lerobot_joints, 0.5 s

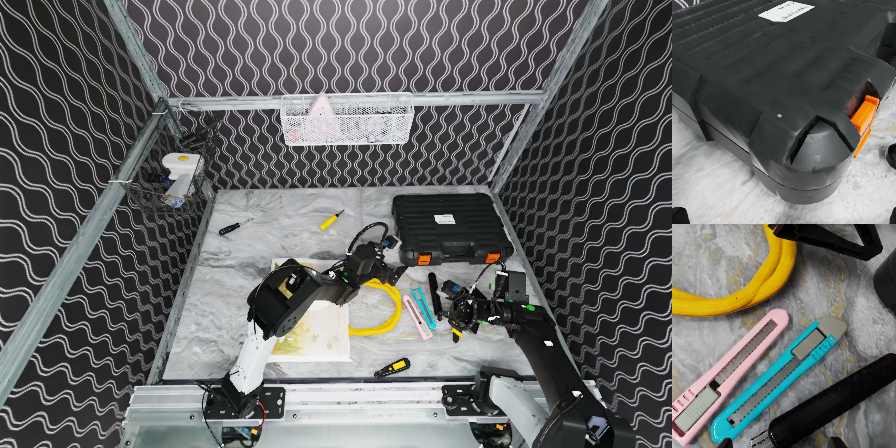R joints -10 53 29 -40 -38 -64, 215 -237 92, 44 54 -71, 85 -50 15, 44. L joints -45 123 64 39 7 2, 385 -116 77, 57 -75 -34, -79 -61 0, 92. Camera -121 56 902, 61 1 -79, -1 -100 -2
{"right_j1.pos": -10.0, "right_j2.pos": 52.9, "right_j3.pos": 29.1, "right_j4.pos": -40.1, "right_j5.pos": -37.7, "right_j6.pos": -64.0, "right_grip.pos": 48, "left_j1.pos": -45.0, "left_j2.pos": 123.3, "left_j3.pos": 64.4, "left_j4.pos": 39.2, "left_j5.pos": 6.9, "left_j6.pos": 1.9, "left_grip.pos": 100}

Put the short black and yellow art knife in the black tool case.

{"right_j1.pos": 3.2, "right_j2.pos": 55.9, "right_j3.pos": 35.1, "right_j4.pos": -58.6, "right_j5.pos": -35.9, "right_j6.pos": -80.5, "right_grip.pos": 48, "left_j1.pos": -45.0, "left_j2.pos": 124.1, "left_j3.pos": 65.3, "left_j4.pos": 38.9, "left_j5.pos": 7.1, "left_j6.pos": 2.2, "left_grip.pos": 100}
